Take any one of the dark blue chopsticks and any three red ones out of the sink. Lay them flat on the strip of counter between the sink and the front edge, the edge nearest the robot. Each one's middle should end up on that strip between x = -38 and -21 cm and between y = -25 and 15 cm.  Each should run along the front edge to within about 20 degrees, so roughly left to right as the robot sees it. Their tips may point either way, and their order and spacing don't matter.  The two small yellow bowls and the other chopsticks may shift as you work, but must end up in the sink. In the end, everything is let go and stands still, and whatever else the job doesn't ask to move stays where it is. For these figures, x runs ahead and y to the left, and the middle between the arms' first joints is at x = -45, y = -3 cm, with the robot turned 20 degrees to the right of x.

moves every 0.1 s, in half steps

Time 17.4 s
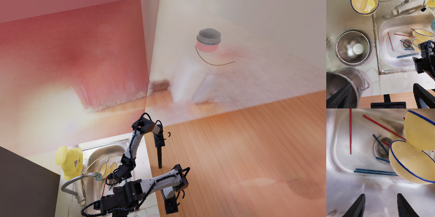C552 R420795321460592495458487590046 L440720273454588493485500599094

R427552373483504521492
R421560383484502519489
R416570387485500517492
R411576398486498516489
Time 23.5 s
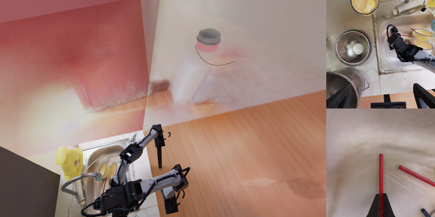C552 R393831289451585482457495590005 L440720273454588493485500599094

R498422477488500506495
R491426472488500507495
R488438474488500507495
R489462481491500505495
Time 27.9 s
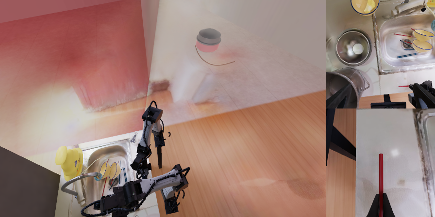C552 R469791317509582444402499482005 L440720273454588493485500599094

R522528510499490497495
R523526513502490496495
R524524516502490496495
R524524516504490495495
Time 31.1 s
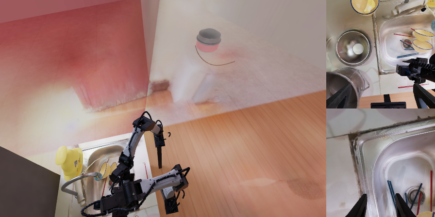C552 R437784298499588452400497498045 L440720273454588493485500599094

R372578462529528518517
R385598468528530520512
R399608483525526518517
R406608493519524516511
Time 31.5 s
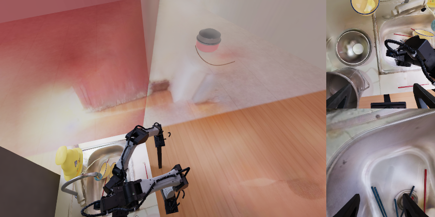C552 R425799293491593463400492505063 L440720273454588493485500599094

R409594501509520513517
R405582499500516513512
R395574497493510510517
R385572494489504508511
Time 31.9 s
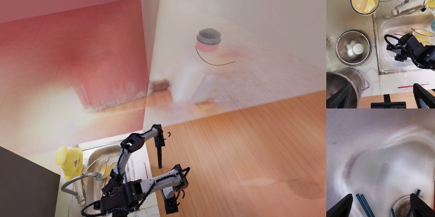C552 R415820296489595471401492510088 L440720273454588493485500599094

R376556496488496503506
R374538500488488497500
R391508501490484493500
R415490511496482489500
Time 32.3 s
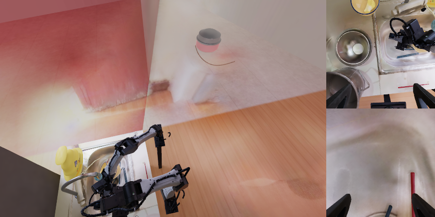C552 R397827296489593465401492509090 L440720273454588493485500599094

R457486517503484488500
R484494519506486487500
R506506520509492486500
R509514518508494488500
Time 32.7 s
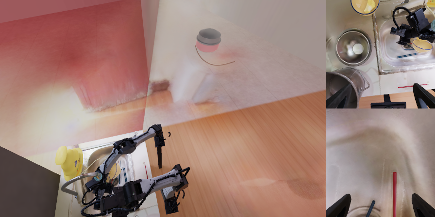C552 R390823296493593463400494503090 L440720273454588493485500599094

R510514511506498492500
R503510508504498495500
R499506506
R497504505
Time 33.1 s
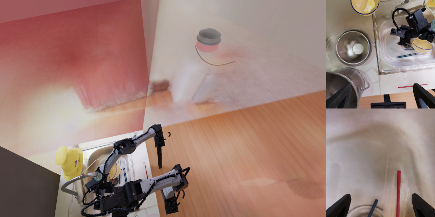C552 R391824297496594465400496502090 L440720273454588493485500599094

R498504504
R498502504
R498502504
R496500503
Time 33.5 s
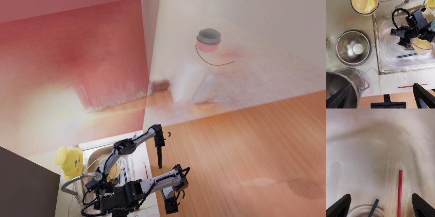C552 R392825298497594466400497501090 L440720273454588493485500599094

R495500502
R495500502
hold
hold
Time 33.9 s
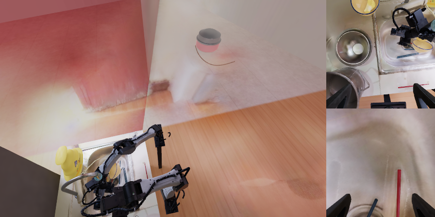C552 R391825298497594466400497502090 L440720273454588493485500599094

hold
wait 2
R499508497503502499500
R499518497505502498500
R499532497506502496500
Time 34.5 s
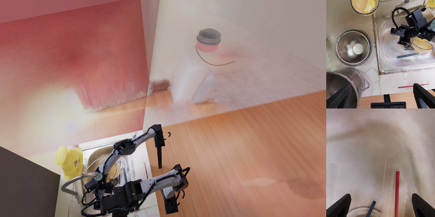C552 R390826297497594466400497502090 L440720273454588493485500599094

R505544503506502496500
R508540506506502496500
R508530506505502498500
R502516501
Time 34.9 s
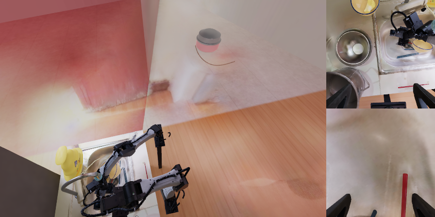C552 R391832298499595468400499502090 L440720273454588493485500599094

R499508497
R497506496
R499508497
R499508497
R499508497
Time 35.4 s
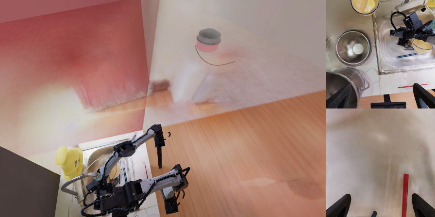C552 R391832298499595468400500502090 L440720273454588493485500599094

R499508497
R500510500
R502510501
R502510501
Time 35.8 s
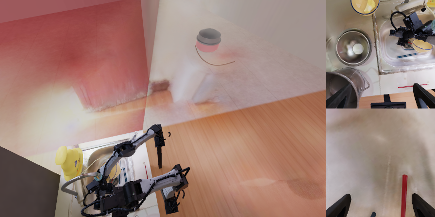C552 R391832298499595468400499502090 L440720273454588493485500599094

R501510503502502501484
R501510503502502501484
R500510504503502499474
R503508504503502499483
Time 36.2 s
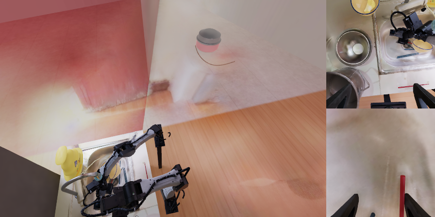C552 R390833298498595468400499502063 L440720273454588493485500599094

R502508505503502499474
R502510505503502499482
R501508507503500499473
R504508506503500499482
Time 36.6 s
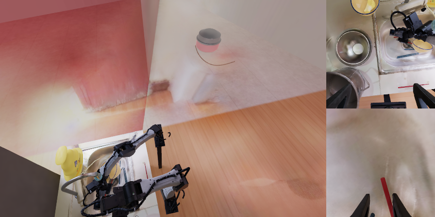C552 R390833297498595467400499503029 L440720273454588493485500599094

R504508506503500499484
R504508506503500499492
R504508506503500499489
R504508506503500499493
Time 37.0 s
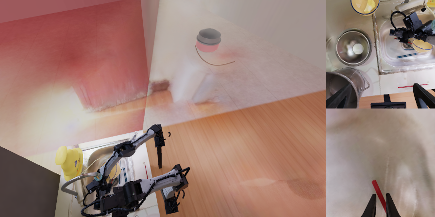C552 R390833297498594467400499503013 L440720273454588493485500599094

R504508506503500499494
R502508505
R502508505503500499490
R502508505503500499491
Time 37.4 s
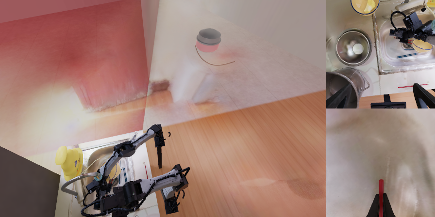C552 R390833297499594467400500503006 L440720273454588493485500599094

R502508505504500500495
R502508505504500502495
R500508504502500501495
R499496506
R501486507
R504470506
R506454507501500503495
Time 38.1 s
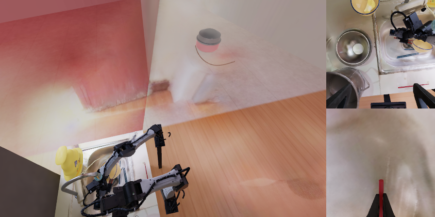C552 R390833297498594467400499503006 L440720273454588493485500599094

R506454507
R505452509499502502495
R500452500
R499452497
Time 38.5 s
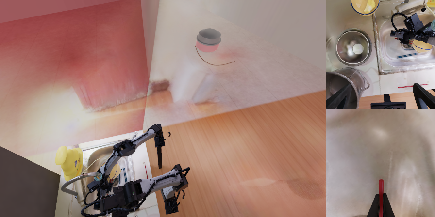C552 R391833299498595468400499503006 L440720273454588493485500599094

R498452495
R498452495
R498452495
R499452493
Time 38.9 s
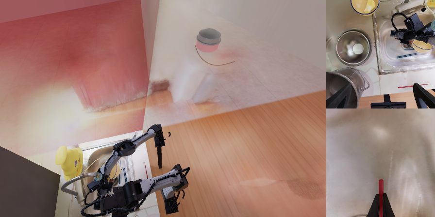C552 R392833300498595469400499503006 L440720273454588493485500599094

R497452492
R494454488495500502495
R491454487492500503495
R486456482491500505495
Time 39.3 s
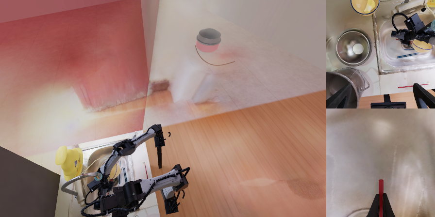C552 R393832301499596471400500504006 L440720273454588493485500599094

R487464481490500506495
R491476482491498505495
R494490488495498502495
R499502493
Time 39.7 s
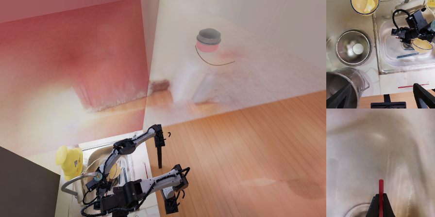C552 R391826300497595469400498504006 L440720273454588493485500599094

R499504493
R499504493
R499504493
R500504496
R502508496
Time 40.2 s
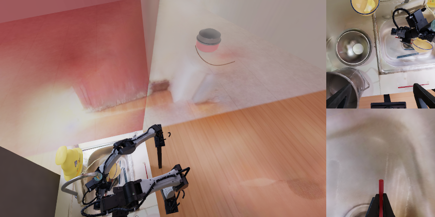C552 R391825299497594467400498504006 L440720273454588493485500599094

R504512502
R502512501
R501512503
R503514504
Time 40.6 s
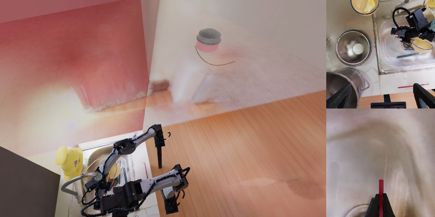C552 R391825298496594466400497504006 L440720273454588493485500599094

R506518505
R506518505
R506518507
R506516507
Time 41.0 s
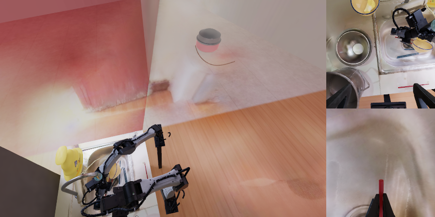C552 R391826299497594467400498504006 L440720273454588493485500599094

R503508504
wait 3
R511496496499502502495
R519492493497504501495
R543486483497510501495
